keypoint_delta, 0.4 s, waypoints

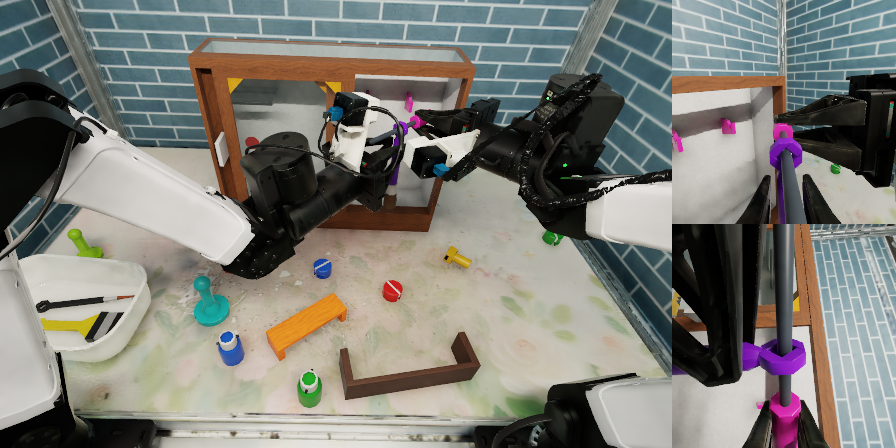R 133 226 472, -71 2 71, 2 -100 5, 18. L 90 250 435, 75 -18 64, 65 -1 -76, 25. Camera 522, 2 68 74, 100 -3 0

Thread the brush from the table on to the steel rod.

R501497500500483501500511499 L502507501494504506508504490
